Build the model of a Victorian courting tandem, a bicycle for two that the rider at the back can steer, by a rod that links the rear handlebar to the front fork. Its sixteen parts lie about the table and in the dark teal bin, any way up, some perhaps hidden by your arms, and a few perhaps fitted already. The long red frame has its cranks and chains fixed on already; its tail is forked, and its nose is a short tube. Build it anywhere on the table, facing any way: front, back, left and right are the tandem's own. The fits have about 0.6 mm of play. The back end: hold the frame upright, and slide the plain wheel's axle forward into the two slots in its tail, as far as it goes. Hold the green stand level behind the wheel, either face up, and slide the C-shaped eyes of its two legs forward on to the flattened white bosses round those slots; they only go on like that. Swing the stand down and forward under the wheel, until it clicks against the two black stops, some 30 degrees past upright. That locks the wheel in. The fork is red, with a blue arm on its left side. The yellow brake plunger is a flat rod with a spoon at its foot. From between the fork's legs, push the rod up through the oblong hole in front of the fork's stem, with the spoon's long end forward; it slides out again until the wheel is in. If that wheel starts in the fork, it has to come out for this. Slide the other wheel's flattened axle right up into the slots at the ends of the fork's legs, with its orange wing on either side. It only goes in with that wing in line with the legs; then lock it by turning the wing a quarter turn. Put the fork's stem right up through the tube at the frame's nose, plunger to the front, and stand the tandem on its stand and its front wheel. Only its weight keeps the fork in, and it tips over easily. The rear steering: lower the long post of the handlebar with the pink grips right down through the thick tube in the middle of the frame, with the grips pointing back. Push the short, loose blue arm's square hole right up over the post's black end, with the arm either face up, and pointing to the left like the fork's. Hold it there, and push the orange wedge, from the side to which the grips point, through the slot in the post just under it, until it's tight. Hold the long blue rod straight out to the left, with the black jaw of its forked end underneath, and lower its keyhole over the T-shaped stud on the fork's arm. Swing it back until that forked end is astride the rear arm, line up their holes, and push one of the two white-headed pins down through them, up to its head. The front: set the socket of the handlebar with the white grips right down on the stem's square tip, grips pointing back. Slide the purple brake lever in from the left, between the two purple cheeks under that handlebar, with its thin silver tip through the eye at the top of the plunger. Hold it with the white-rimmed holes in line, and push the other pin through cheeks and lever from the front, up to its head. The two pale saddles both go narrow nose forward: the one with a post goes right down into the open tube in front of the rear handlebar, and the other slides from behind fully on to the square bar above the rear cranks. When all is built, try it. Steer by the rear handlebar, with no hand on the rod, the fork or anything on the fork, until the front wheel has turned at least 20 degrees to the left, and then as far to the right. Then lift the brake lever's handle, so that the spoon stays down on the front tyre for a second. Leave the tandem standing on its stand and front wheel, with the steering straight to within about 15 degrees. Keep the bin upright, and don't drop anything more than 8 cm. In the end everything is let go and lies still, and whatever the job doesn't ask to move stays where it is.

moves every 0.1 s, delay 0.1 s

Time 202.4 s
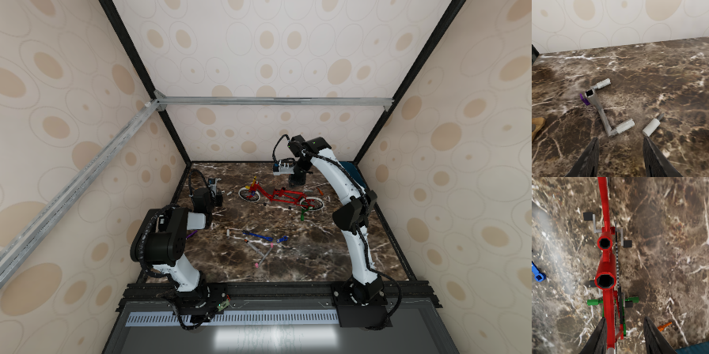C550 R530656366480597509517494598034 L434682375502542591600507495039

L473506510503504498500
L477504509504505498500
L475504507505505498500
L467508505505505498500
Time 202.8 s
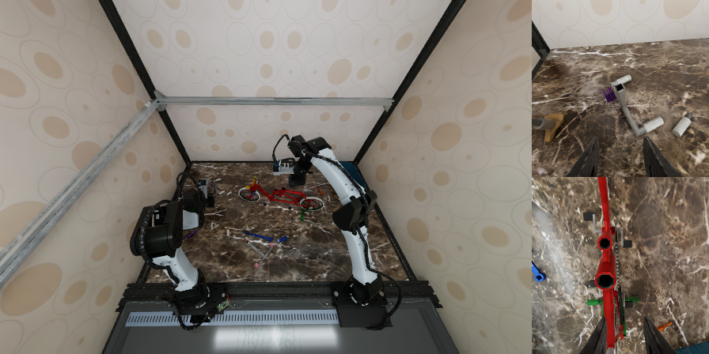C550 R530656366480597509517494598034 L423685376502541591600504496039

L473507504504504498500
L475506502505505499500
L474504501505505499500
L472506500505505499500
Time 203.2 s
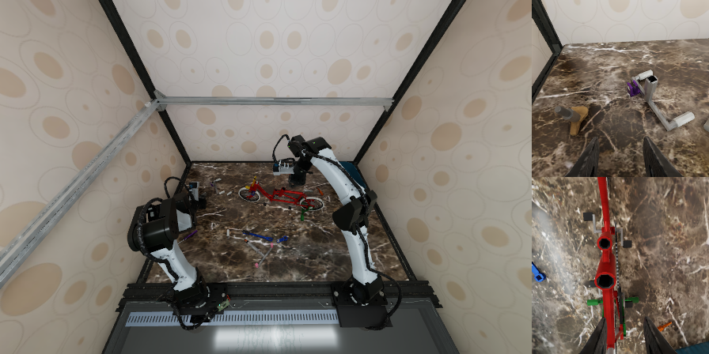C550 R530656366480597509517494598034 L412688374502538592600502497039

L469508497505504499500
L475507497505505499500
L480507497504505499500
L483505499504505499500
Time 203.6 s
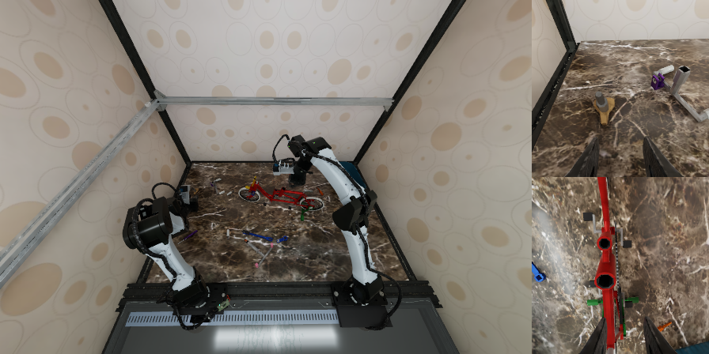C550 R530656366480597509517494598034 L402690372500536593600501499039

L487505501504505500500
L489506502504505500500
L493506502503504499500
L497505506502504499500
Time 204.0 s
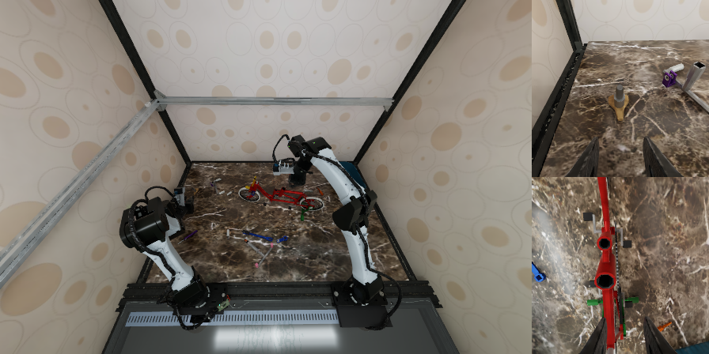C550 R530656366480597509517494598034 L396692370501534594600500499039

L500504509502504500500
L500505512501504500500
L501507512501503499500
L502508511500503499500
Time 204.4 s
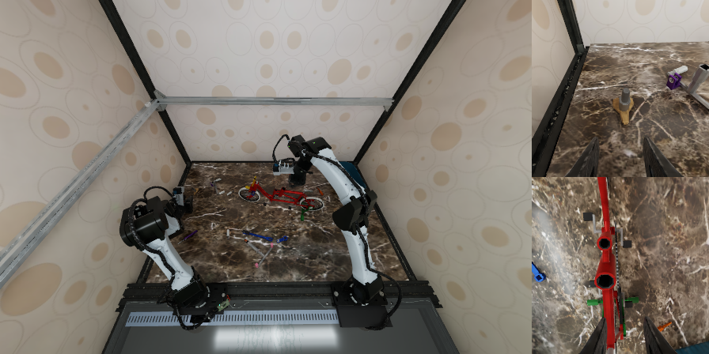C550 R530656366480597509517494598034 L395691372501532595600501498039

L503508508500503499500
L503507506499503499500
L502507505
L502507504
